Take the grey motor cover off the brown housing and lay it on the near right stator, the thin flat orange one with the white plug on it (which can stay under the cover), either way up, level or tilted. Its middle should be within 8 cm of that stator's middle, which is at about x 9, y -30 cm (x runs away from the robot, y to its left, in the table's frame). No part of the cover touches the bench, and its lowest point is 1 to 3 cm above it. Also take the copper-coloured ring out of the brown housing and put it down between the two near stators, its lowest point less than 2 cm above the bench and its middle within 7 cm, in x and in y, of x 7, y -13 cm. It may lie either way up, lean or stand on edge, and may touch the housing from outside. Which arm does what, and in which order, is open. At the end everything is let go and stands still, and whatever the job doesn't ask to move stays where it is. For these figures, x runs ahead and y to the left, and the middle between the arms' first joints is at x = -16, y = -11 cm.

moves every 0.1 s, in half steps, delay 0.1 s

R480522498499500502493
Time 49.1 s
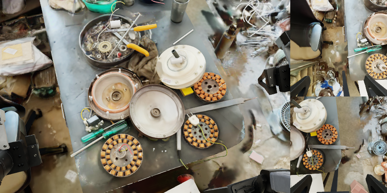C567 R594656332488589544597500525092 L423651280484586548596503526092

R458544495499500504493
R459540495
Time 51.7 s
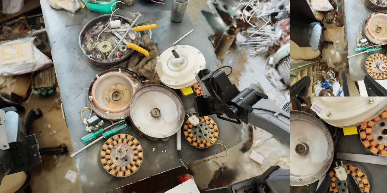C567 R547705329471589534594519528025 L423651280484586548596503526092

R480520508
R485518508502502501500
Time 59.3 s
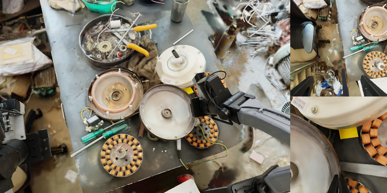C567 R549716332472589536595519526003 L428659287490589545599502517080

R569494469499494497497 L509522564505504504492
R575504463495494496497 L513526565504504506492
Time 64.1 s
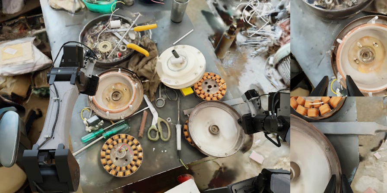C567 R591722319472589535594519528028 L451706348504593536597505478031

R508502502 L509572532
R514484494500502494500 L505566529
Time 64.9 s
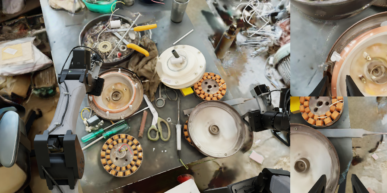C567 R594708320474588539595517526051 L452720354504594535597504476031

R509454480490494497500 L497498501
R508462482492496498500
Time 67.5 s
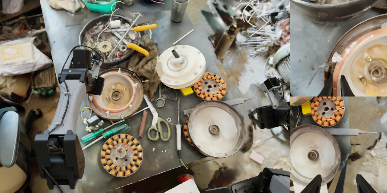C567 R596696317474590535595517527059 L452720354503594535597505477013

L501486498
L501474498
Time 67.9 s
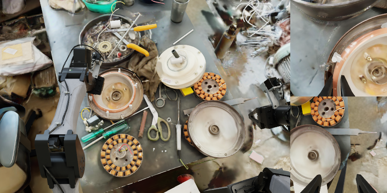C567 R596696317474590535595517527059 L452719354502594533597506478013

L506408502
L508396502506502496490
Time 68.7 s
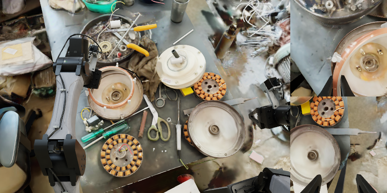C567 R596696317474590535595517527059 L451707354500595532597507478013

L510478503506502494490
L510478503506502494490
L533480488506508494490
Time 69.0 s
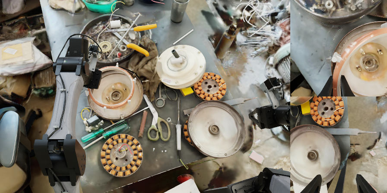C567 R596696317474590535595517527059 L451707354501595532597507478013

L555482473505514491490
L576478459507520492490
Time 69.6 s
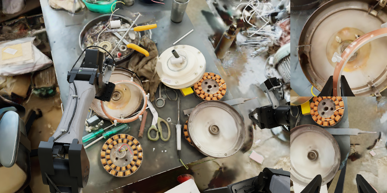C567 R596696317474590535595517527059 L467711342509596526594500465013

L581458469518526489490
L555466480515518492490
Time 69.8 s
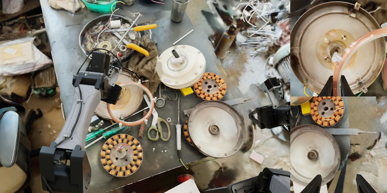C567 R596696317474590535595517527059 L472710340512596527592500461013

L559466481514518490490
L564466478516518490490
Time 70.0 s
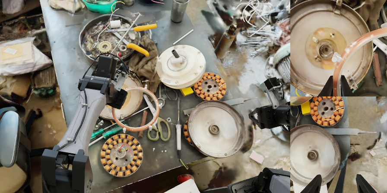C567 R596696317474590535595517527059 L478711336515595526590498455013

L574466467514522488490
L562464476514518490490
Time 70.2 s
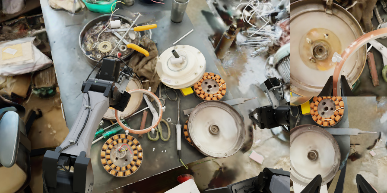C567 R596696317474590535595517527059 L480711334516595526588498453013

L564466476514520488490
L556470482514518488490
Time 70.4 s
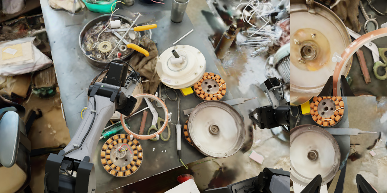C567 R596696317474590535595517527059 L486711331519595525586497448013

L551476479514516490490
L548476480512516489490
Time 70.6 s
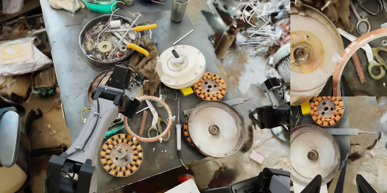C567 R596696317474590535595517527059 L490712329521595525583496445013

L542472488512512489490
L536470493512510489490
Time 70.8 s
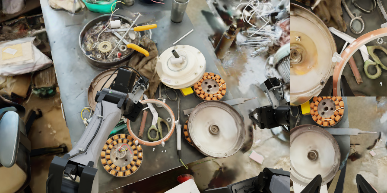C567 R596696317474590535595517527059 L492713327522595524582495443013

L531470495514508490490
L527470494513508492490
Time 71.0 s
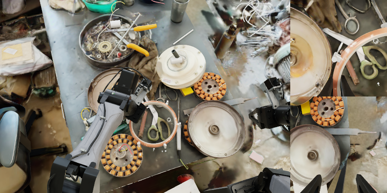C567 R596696317474590535595517527059 L494713326523594524581495441013

L528472492511508491490
L527470494511508491490
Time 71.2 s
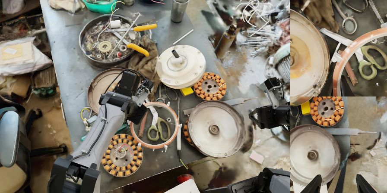C567 R596696317474590535595517527059 L496713325524594524580495440013

L527472496511508491490
L525472493511508491490
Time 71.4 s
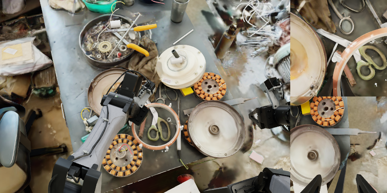C567 R596696317474590535595517527059 L497714325524594524579495439013

L522470497511508491490
L518468497509506490490
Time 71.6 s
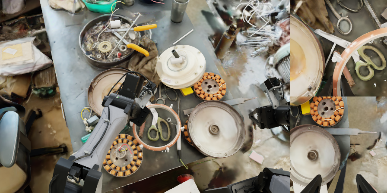C567 R596696317474590535595517527059 L498714324525594523579495438013

L514466502511504491490
L511466504511504491490
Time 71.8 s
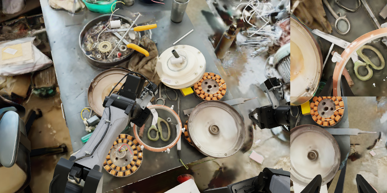C567 R596696317474590535595517527059 L499714324525594523578494438013

L511466504511504491490
L510466501509504490490
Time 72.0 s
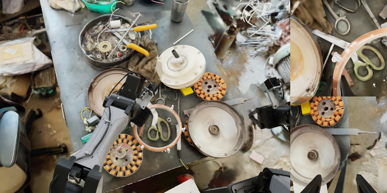C567 R596696317474590535595517527059 L499714324526594524578494438013

L510470503509504492490
L509480505506502494490
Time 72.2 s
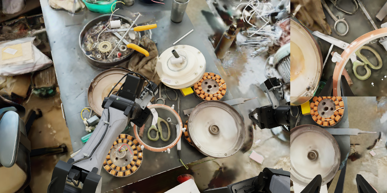C567 R596696317474590535595517527059 L499712324527593525578494437013

L505494504
L500506500
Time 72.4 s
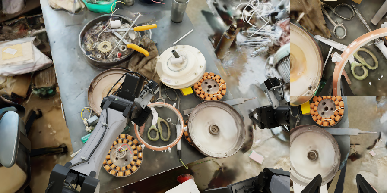C567 R596696317474590535595517527059 L500709324530591528577494436013

L499508497
L498506499
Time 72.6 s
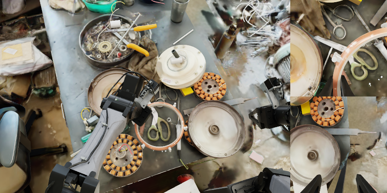C567 R596696317474590535595517527059 L500709324530591528577494436013

hold
hold
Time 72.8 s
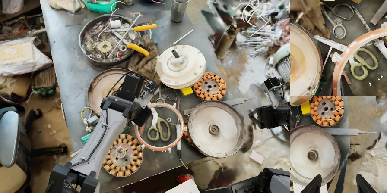C567 R596696317474590535595517527059 L500710324530591527577494436013

L504518499
L511534497
L511552497
L511562497
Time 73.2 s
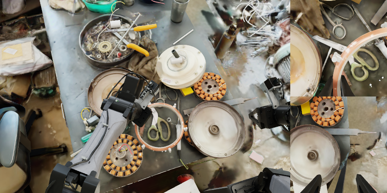C567 R596696317474590535595517527059 L501711324530591528577494436013

L508552502
L504552508
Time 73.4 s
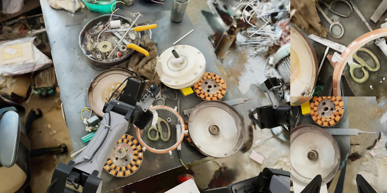C567 R596696317474590535595517527059 L502714323530591527576494435013

L502554507
L501560504495496503490
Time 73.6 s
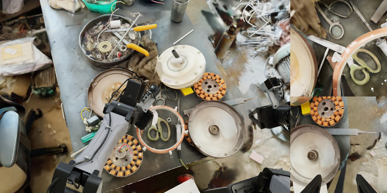C567 R596696317474590535595517527059 L502715324531590530576495435013

L500564500492496504490
L500558500492496504490
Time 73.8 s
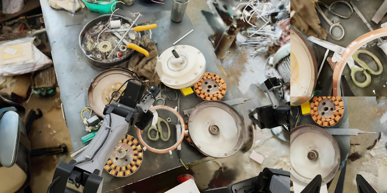C567 R596696317474590535595517527059 L502716324531590530576495435013

L498558499492496504490
L499558497492496504490
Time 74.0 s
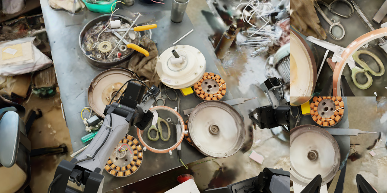C567 R596696317474590535595517527059 L502717324531590530576495435013

L499562497492496504490
L499564497492496504490
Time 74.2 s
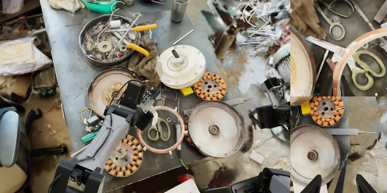C567 R596696317474590535595517527059 L502718324532590530576495435013

L499560497491496503490
L499552497492496504490
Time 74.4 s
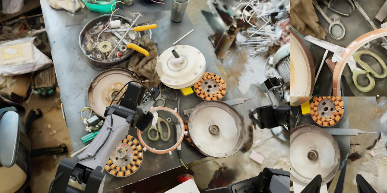C567 R596696317474590535595517527059 L502720324532590530576495435013

L499546497492496504490
L499542497492496504490
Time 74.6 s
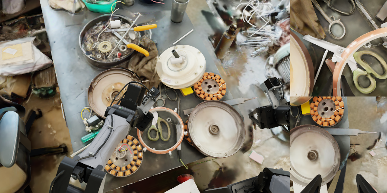C567 R596696317474590535595517527059 L502720324532590530576495435013

L497542497491496503490
L497542497491496503490
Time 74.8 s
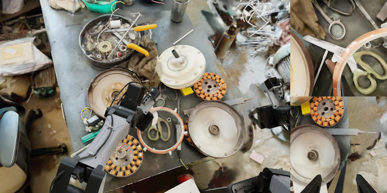C567 R596696317474590535595517527059 L502721324532590530576495435013

L497538497492496504490
L497524497495496503490
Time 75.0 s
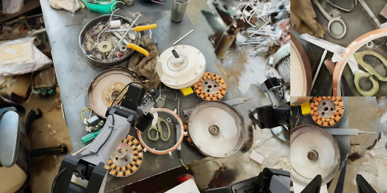C567 R596696317474590535595517527059 L502724323531591528576494435013

L497506501
hold
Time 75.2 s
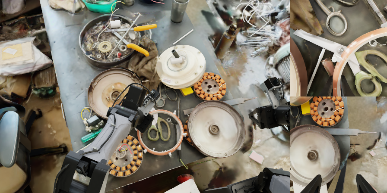C567 R596696317474590535595517527059 L502726323530591527576493436013

hold
hold
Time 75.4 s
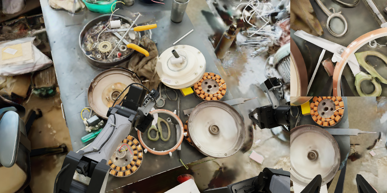C567 R596696317474590535595517527059 L502726323530591527577493436013

hold
hold
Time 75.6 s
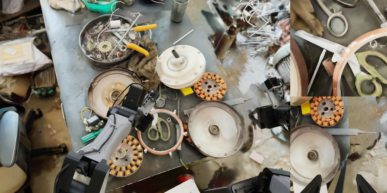C567 R596696317474590535595517527059 L502726323530591527577494436013

hold
L498498499499500502516
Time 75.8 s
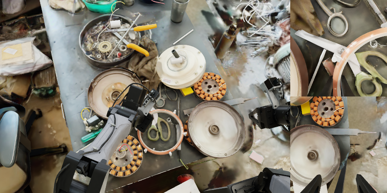C567 R596696317474590535595517527059 L502726323530591527577494436013

L498498499499500502516
L498498499499500502514
